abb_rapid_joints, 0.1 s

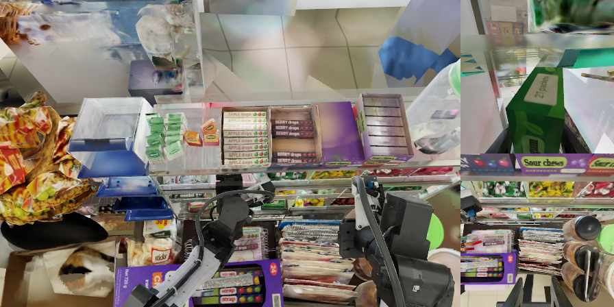R joints -14 77 99 -83 -6 -12, 276 -258 460, 50 0 -87, 0 -100 0, 26. L joints -37 107 58 36 -36 83, 470 -11 335, 99 0 -17, -17 0 -99, 46. Camera 140 -11 1132, 41 -1 -91, -3 -100 -1
T_ROB_R: MoveAbsJ [-14.1,76.9,98.8,-83.3,-6.3,-12.1], vmax, fine, tool0;
T_ROB_R: g_MoveTo 26.4;
T_ROB_L: MoveAbsJ [-36.6,106.6,58.1,35.9,-35.6,83.2], vmax, fine, tool0;
T_ROB_L: g_MoveTo 46.3;

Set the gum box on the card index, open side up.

T_ROB_R: g_MoveTo 26.7;
T_ROB_L: MoveAbsJ [-36.5,106.1,57.8,36.4,-35.2,83.0], vmax, fine, tool0;
T_ROB_L: g_MoveTo 46.5;
